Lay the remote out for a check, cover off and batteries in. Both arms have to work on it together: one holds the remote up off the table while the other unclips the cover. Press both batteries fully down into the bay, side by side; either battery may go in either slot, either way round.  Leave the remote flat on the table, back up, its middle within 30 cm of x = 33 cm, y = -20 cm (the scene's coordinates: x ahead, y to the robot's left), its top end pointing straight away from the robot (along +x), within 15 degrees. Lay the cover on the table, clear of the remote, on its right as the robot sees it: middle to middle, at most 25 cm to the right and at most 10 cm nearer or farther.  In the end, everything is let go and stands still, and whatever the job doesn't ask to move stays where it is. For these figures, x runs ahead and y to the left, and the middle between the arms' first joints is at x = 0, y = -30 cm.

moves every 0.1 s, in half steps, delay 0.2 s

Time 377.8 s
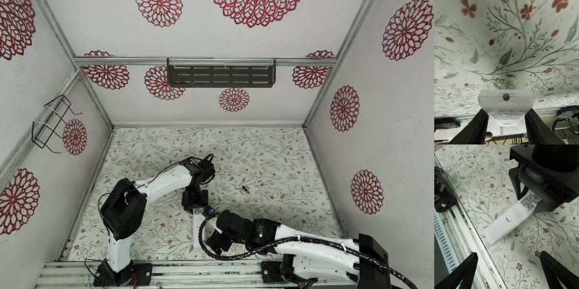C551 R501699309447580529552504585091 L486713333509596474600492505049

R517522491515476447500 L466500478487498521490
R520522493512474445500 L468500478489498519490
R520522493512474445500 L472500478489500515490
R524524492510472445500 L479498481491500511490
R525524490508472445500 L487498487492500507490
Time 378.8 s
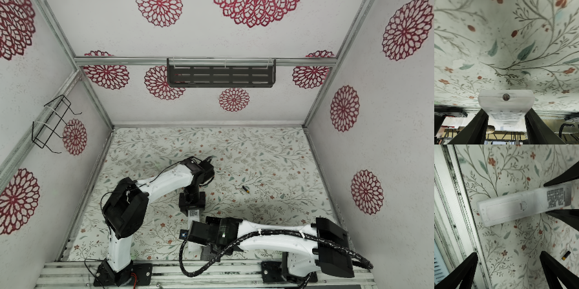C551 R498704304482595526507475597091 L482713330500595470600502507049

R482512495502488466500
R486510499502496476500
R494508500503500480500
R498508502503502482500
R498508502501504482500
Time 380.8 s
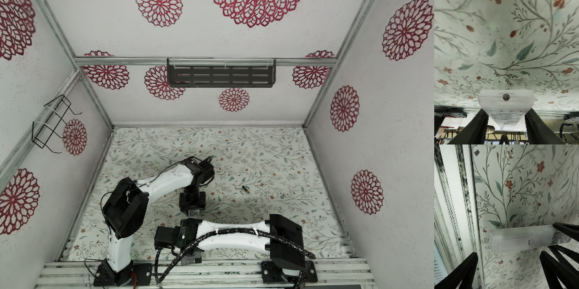C551 R483706302495597525491475596091 L482713330501595470600501507049

R506500502
hold
hold
hold
hold
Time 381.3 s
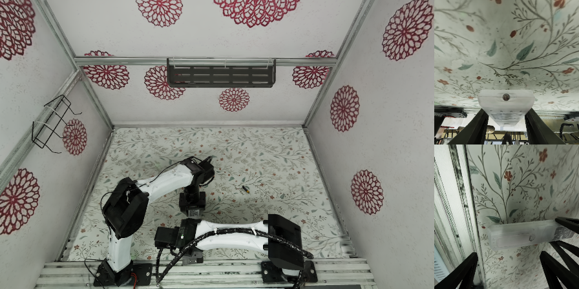C551 R484707303498597526493474596091 L482713330501595470600502507049

R496510504
R495516510498502500500
R493520513
R493520513496502500500
R493516513
R495516508
R494518502
R496520498
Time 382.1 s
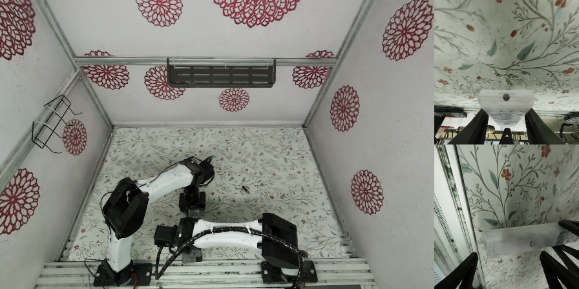C551 R484710305500597526494475597091 L482713330501595470600502507049

R500520498
R504520498
R506518498
R506516498
R508516497
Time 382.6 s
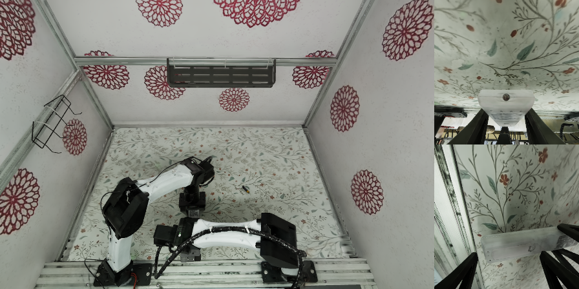C551 R482710305498597526495474596091 L482713330501595470600502507049

R508516497
R508512497
R502506498
hold
hold
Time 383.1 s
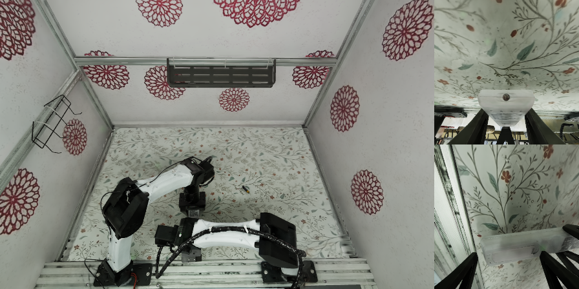C551 R483712305499597525494475597091 L482713330500595470600502507049

hold
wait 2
R502506500
R502512502
R502516502502502500500
R500518502
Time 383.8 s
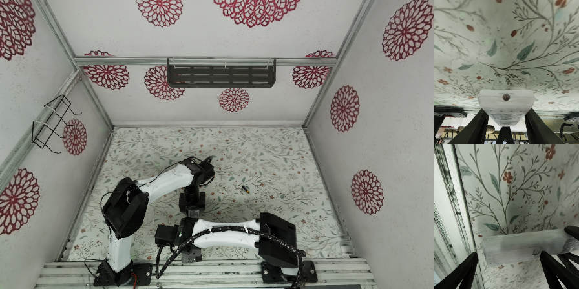C551 R483713304499597524494476597091 L482713330500595470600502507049

R500518504
R498518504
R498512502
R498510502 L500496498
R500508500500502502495 L500496498
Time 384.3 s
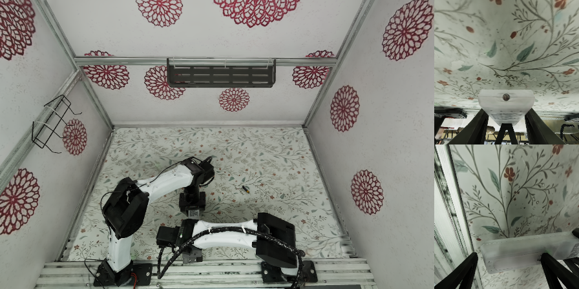C551 R483716305499597525494475597091 L482713331500596470600502507049

R500508500500502502495 L500496498
R500508498500502502493 L502496496
R502506496498502500493 L502496496
R502506494496500500493 L502496496
R503506492496500500493 L502496496
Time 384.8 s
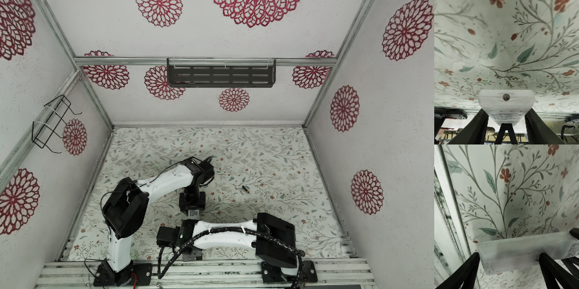C551 R483716306498596528494472596083 L482713331500596471600502507049

R503506492496500500493 L502494496
R503506492496500498495 L502494496
R503504492494500498495 L502494494
R503486488498500498507 L502494494
R505470484502500500500 L502494494
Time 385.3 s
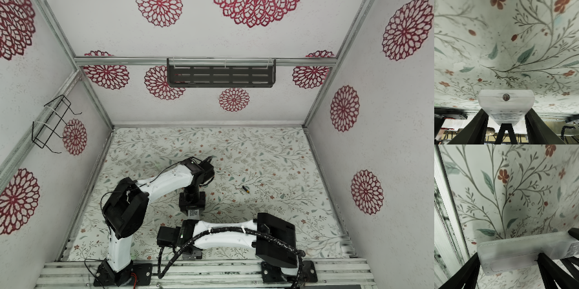C551 R483716306498596528494472596081 L482713331500596471600502506049

R505458480508502499500 L502494496
R505450478514502499500 L502496496
R503452484514502501500
R503458492512502501500 L501502512506502502490
R502460500510502503500 L499506520510502501490
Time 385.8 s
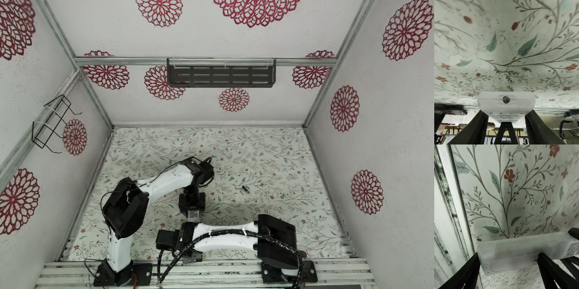C551 R483715303499596529493471596081 L482712328501594465600501507049

R502460502510502503500 L499508522512502501490
R500460500508502503500 L497508520510502501490
R500460500508502503500 L499508518510500501490
R500462500508502503500 L499508518510500501490
R498464502508502505500 L497510518510500501490
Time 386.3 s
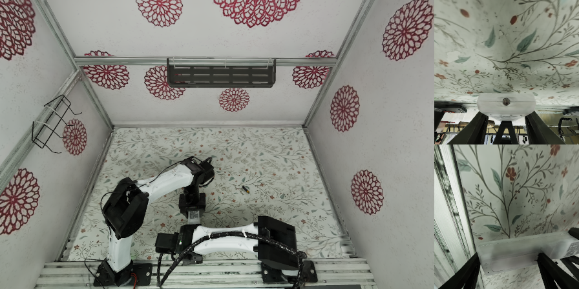C551 R484714303500595530493470595081 L482711328502594465600501507049

R498468504506502506500 L497512520510502503490
R496474504504500506500 L497514520510502503490
R494482506 L497514518508500503490
R491504513502500502507 L499506490494500500490
R500500500500500500500 L500502476486500501490
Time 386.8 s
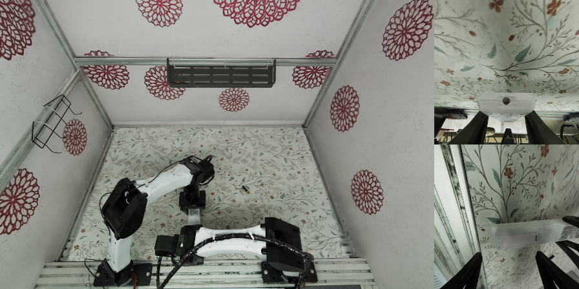C551 R484707302497595532495467594079 L482712333501597475600501506049

R500500500 L500502472486500501490
R500500500500500500507 L500502472486500501490
L500500476488500501490
R494500502500500502507 L499500480490500501490
R494500502 L497500488494498500490
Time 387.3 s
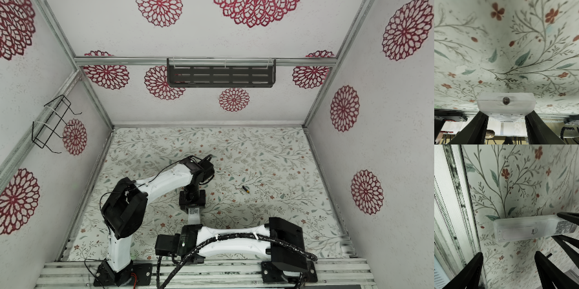C551 R485706302498594533495467594074 L482712332501596473600501507049

R494500502500500504507 L499500492
R494502502 L498502496
R494502500500500502507
R496502500
R498502500500500502507
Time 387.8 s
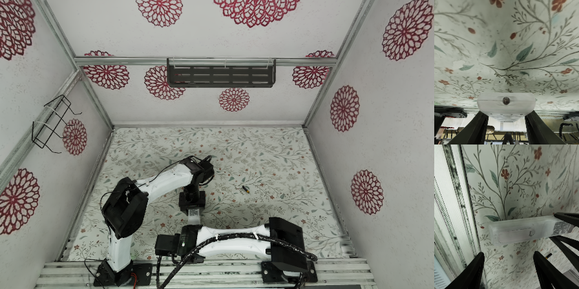C551 R485706302497594533495467594071 L482713331501595470600501507049

hold
R498502500500500500507
hold
hold
hold
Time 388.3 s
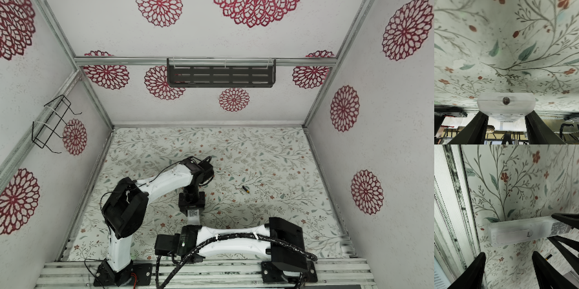C551 R484706302496594533496467594067 L481713330500595469600502507049

hold
R499512510496498498526
R495520518494498496526
R491526521492496497514
R493526513492496495500
R492534501492494495500
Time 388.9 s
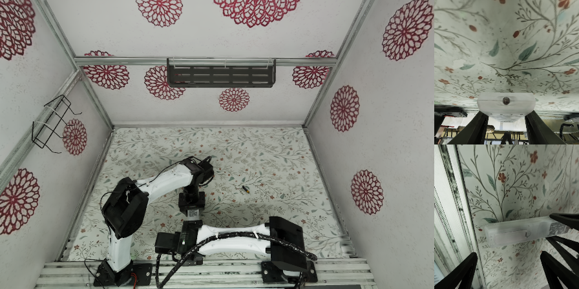C551 R484706304496594533497467594092 L481713330500595469600502507049

R492534495492494497500
R492536495492494497500
R498536494494496496500
R502542494494496494500
R506544496493496492500
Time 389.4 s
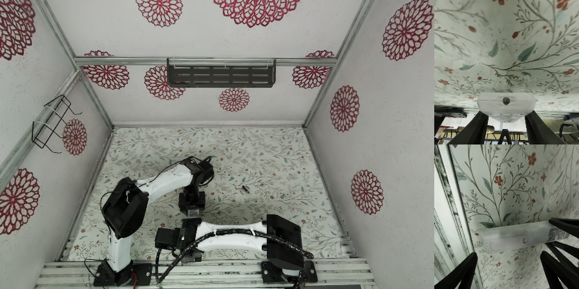C551 R482708305495595532497468595092 L482713331501595470600502507049

R506544496493496492500
R506540494493496492500
R508534493493496492500
R508530493493496492500
R508530493493496492500
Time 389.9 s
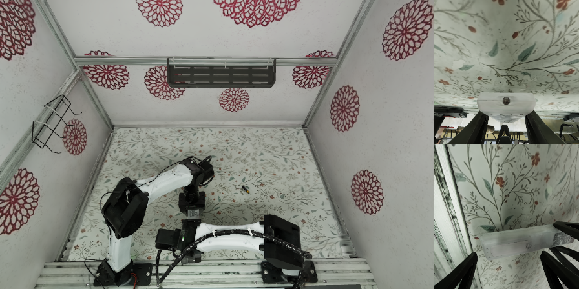C551 R482711305494595532497468595092 L482713331501595470600502507049

R510530493493498490500
R510530493493498490500
R508526495495498492500
R508516497496498494500
R502504500
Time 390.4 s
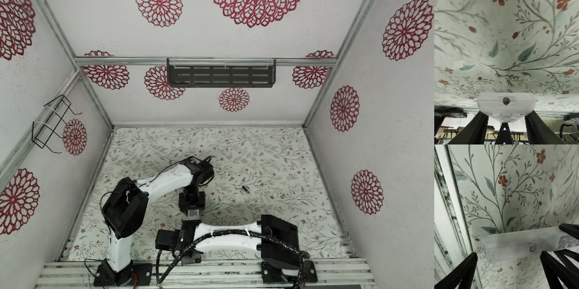C551 R483714305497595530495470595092 L482713331501595470600502507049

hold
hold
hold
hold
R498502500
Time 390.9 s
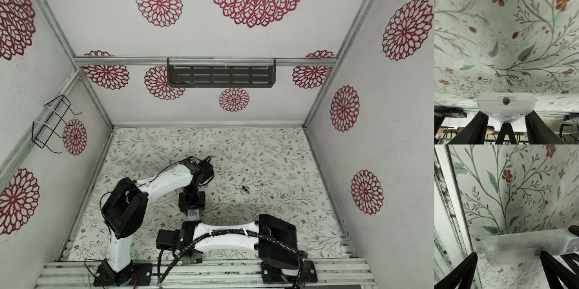C551 R483715305498596529494471596092 L482713331501595470600502507049

R498506502
R498508502
R498512502
R500514504
R502518504
R504514504
R504510502
R502506500500500500495
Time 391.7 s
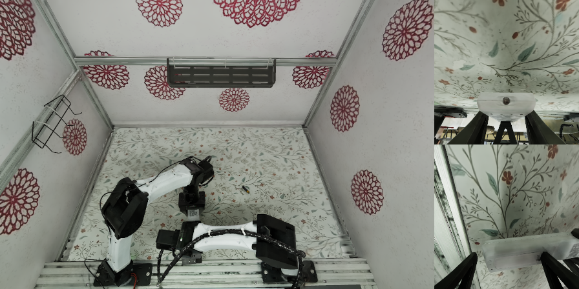C551 R483717305498596529494471596092 L482713331501595470600502507049

R502506500500500500495
R502506500500500500491
R504506500500500500491
R504506498500500498491
R506506494498500498491 L504498500
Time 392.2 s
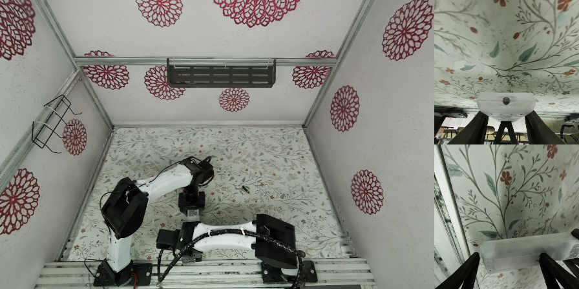C551 R482717306497595530495470595082 L481713331500596470600502507049

R506504494498500498491 L502498498
R506504494498500498495 L502496498
R504502496498500498495 L502496498
R504502496498500498495 L502496496
R504502496498500498506 L500496498
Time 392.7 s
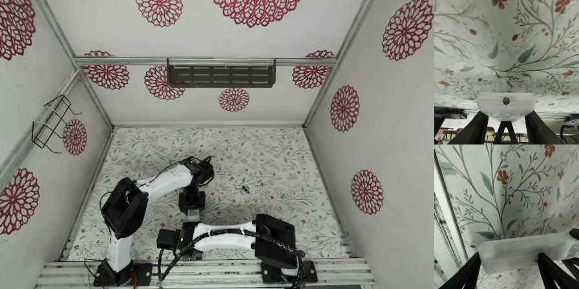C551 R483717306497595531495469595081 L482713331500596471600502507049

R504502496 L500496498
R504502496 L500496498
R504502496 L502496496
R504502496 L502496496
R504502496 L502496498
R504502496 L500496498
R504502496 L500496498
R504502496 L500496498
R504502496 L502496498
R504502496 L502496498
R504502496 L500498498
R504490496506500498500
R502478496512500495500
R501472490518500497500
R499466488520500499500
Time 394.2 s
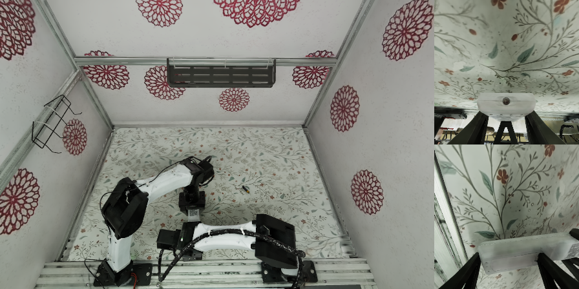C551 R483717306498595532494468595081 L482713331501595470600501507049

R498470494518500501500 L496506506
R494470502514500501500 L495508512506502502490
R493472509512500503500 L495510518510502503490
R493472509512500503500 L495510520510502503490
R493472509512500503500 L495510520510502503490
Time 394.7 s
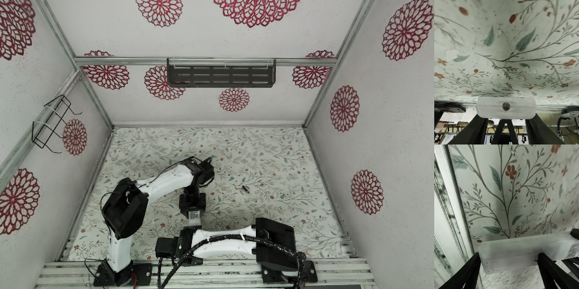C551 R484716303500594534494466594081 L483711328502594465600501508049

R493472509512500503500 L495510520510502501490
R493472509512500503500 L495510518510502501490
R493474511512500503500 L497510518510502503490
R493476509510500503500 L497514518508502503490
R493480509510500505500 L497518518508502503490
R493482511510500505500 L495520520508502503490
R493484511508500505500 L495522520508502503490
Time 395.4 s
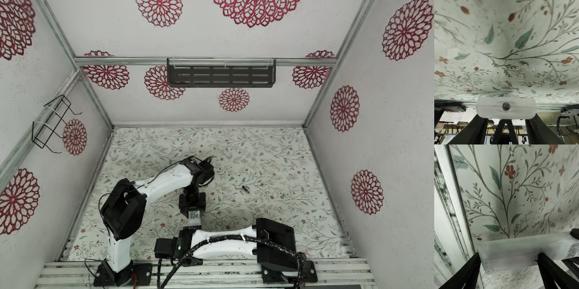C551 R484715303501593536494464593081 L483710327503594466600500508049

R493486511506500504500 L495522520508502503490
R493488511504500506500 L497522520508502503490
R493490511 L497522518506502504490
R495492508 L497520516506502504490
R494492506 L497520512504502504490
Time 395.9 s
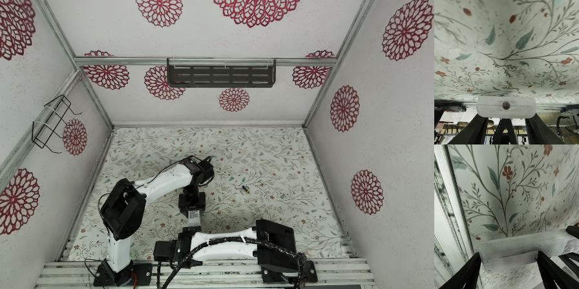C551 R484714303501592540493460592080 L483710328503594467600500508049

R494494502 L497518508
R494494500 L496514504
R494496496 L496510500
R496496496 L496506498
R498500496 L498502496
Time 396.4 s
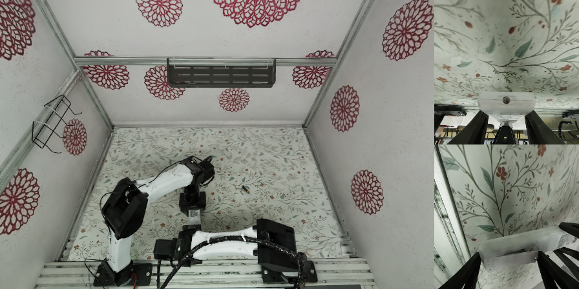C551 R483713305500591541494459591081 L482712330501595469600501507049

R500502496 L500500496
R500506494 L500498496
R500506494 L500498494
R502508494 L502498494
R502506494 L502496494
R502506496 L502496496
R502506496 L502496496
R502506496 L502496496
R500502500 L504496496
R498498502500500500500 L504496498
R498498502500500500514 L504496498
R498498504500500500512 L504498498
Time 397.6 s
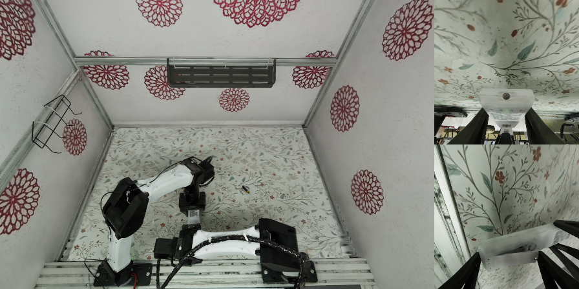C551 R483712305498591541494459591082 L482713330500595470600502507049

R498500502500500500508 L504496494
R498508504 L505490478490498497490
R496514504 L506488470488500499490
R496514504 L504488470488500499490
R496486506 L502488474488498499490
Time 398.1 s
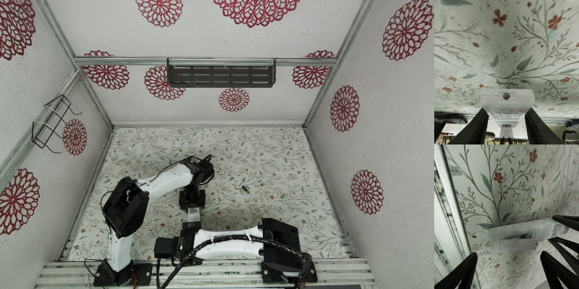C551 R483710305497591540495459591092 L481714334500597475600502506049

R496460506 L503490482492498499490
R496462506 L503492488
R502480504 L504494494
R512498503503462478496 L502494498
R512504503503426462500 L500496502
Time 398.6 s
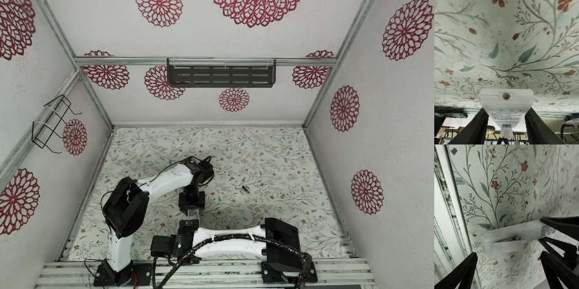C551 R481705305495591541496459591092 L482713331500595469600502507049

R508504503505396452491 L500496504
R506502504504382444491 L500496504
R506502504504374442491 L500496504
R506502504504370440491 L500496504
R506502504504368440491 L500496504
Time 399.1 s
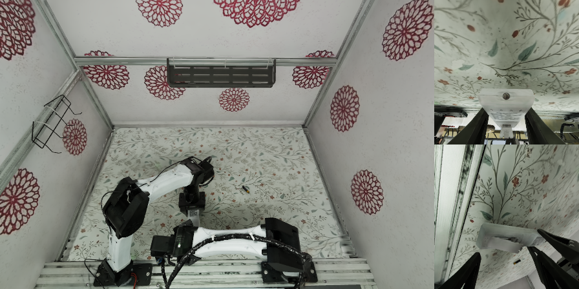C551 R482705305496591540440466572080 L482713330500595469600502507049

R506502504504368438491 L500496504
R507504512497396452491 L500496504
R507504516492426464491 L500496502
R507504520488452477491
R505504520487464481491
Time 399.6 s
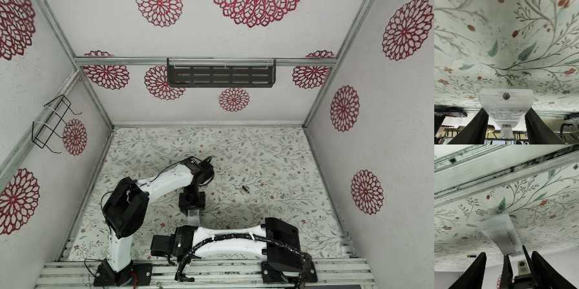C551 R482705306496592538402490515063 L482713330501595469600502507049

R507508516485470483491
R507510516483472483491
R509516509487478485491
R510518503491484487494
R510522497495490486500
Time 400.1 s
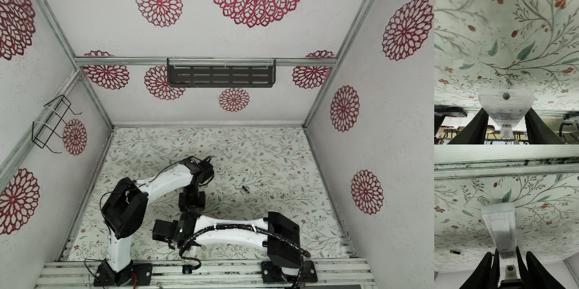C551 R481702310495595530400495499047 L482712330501595470600501507049

R510522497495494488500
R510522499497496488500
R508520499497496490500
R508518501497498490500
R506512502498500494500
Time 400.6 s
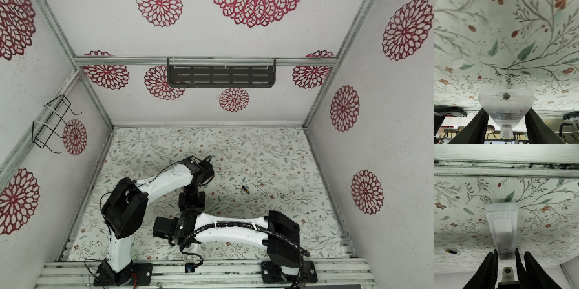C551 R482704310496596529400498495045 L482712330501595470600501507049

R504506502
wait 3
R500508502506500500500
R500516504510498501500
R503524508514498501495
R505530510518498501495
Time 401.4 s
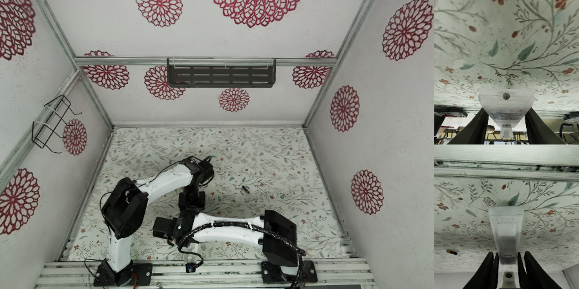C551 R482705310499596528400500495045 L482712330501595470600502507049

R503520508514498503494
R496508504512498505494
R496500504508498505494
R498498504508498503494
R502498502506500502494
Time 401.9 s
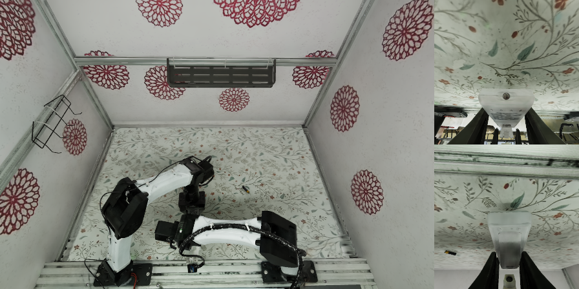C551 R483709311499595533400501494035 L482713331501595470600501507049

R502498502506500502494
R502498500504500502494
R500496500504500502494
R500494500502500504494
R500492500502500504494
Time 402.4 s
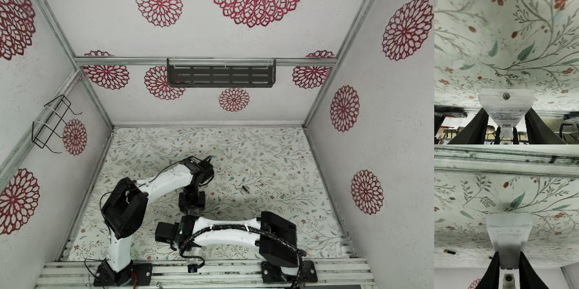C551 R483710311499594535400501493025 L482713331501595470600501507049

R500492500500500502495
R500494500500500502495
R498492504500500500507
R499490508
R499490512
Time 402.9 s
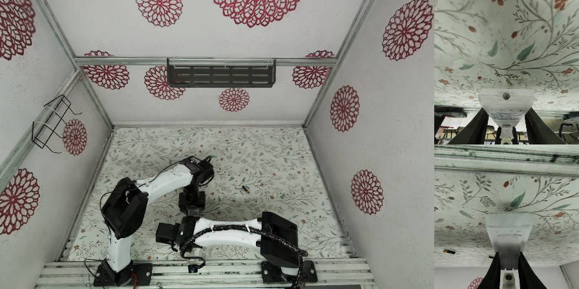C551 R483710311498594535400500493024 L482713331501595470600501507049

R497490514
R497476508
R496460502
R496464500
R500474500
R504488502
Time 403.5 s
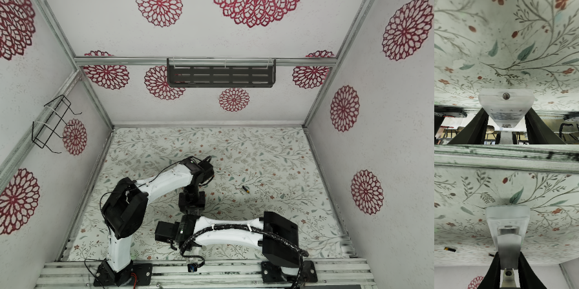C551 R483706312497593536400500493024 L482713331501595470600501507049

R502496502
R500496502
R498496502
R496496502
R496498502
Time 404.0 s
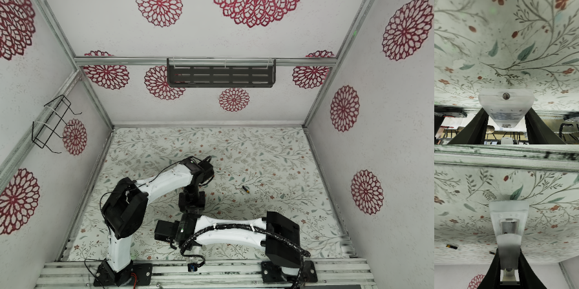C551 R484705312498593535400500493024 L482713331501595470600501507049

hold
R500504500
R500504500
R500504500
R500504500
R530508500
R558510500
R582510499
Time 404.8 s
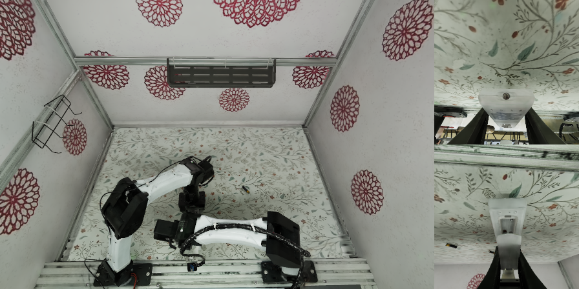C551 R483704312497593536400500493024 L482713331501595470600502507049

R582510499490512507500 L492530501496502500490
R572514497481522513500 L484558501494504500490
R552520495479522513500 L484562499492504501490
R547536489473528512500 L492554505494504498490
R545546485469534514500 L501540510
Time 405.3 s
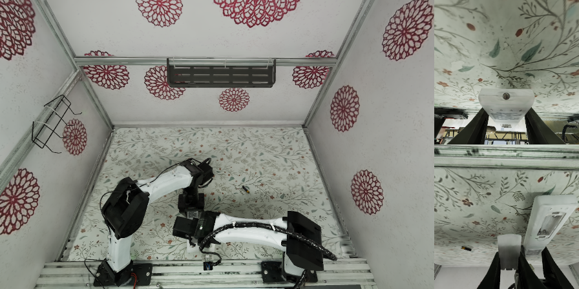C551 R500706313500595531400500499024 L480717329499595468600503505049

R549560489463542512500 L505532508
R546558493463542512500 L504530506
R525544490471532512500 L502528502
R515538491475528512500 L500526502
R510536493477524510500 L500524500
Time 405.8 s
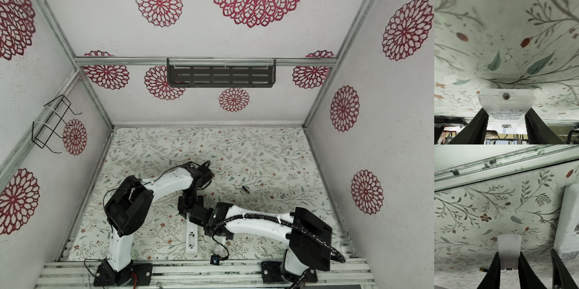C551 R510715314502599514402499521024 L480721330500595468600502504049

R510538495478524505500 L500524500
R512540497480522503500 L498524500
R511542491480518501500 L498522500
R511534487484514501500 L498522500
R507532486488510501500 L498522500
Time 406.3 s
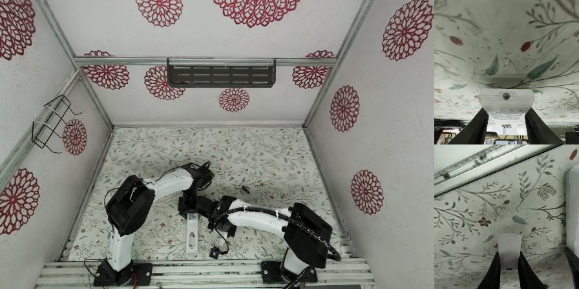C551 R511719316499600505405498532024 L480723330500595468600501504049

R507532484490506501500 L498520502
R507530486490506499500 L500520502
R507532486490506499500 L500520502
R507534486492506499500 L500518504
R507530486492506499520 L500514504
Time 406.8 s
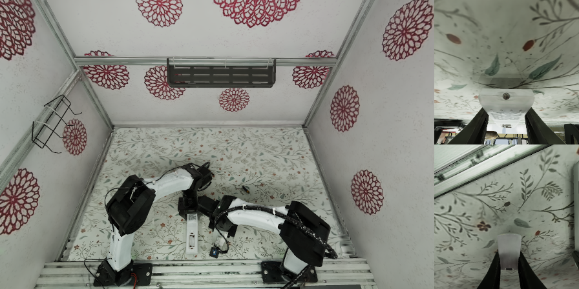C551 R512721316499600503406498534024 L480723330500594467600501504049

R509526485492506499520 L502510506
R507522487492506499512 L500506506
R507520486492506499500 L502504506
R509520485492506499500 L500504506
R509520485492506499500 L500504506
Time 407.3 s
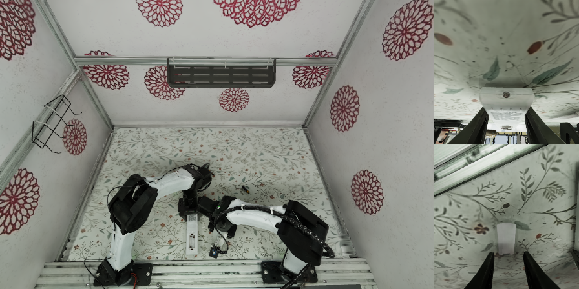C551 R511723316499600503406498534043 L480725329501593465600501505049

R509518487492506499500 L500504506
R503510492494504500500 L500504506
R500504496 L500504506
L500502504
L500502504
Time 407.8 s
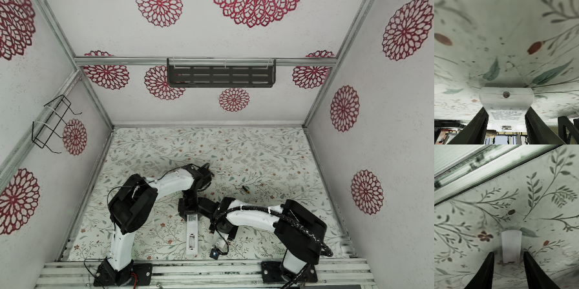C551 R512725314499600500407499536043 L480725329501593465600501505049

L500502504
L500502504
L500502504
L500502504
L500502504
L500502504
L500502504
L500502504
R502468500 L500504504
R502438500 L500506504
R500420502 L500508504
R492428505504544504500 L500506504
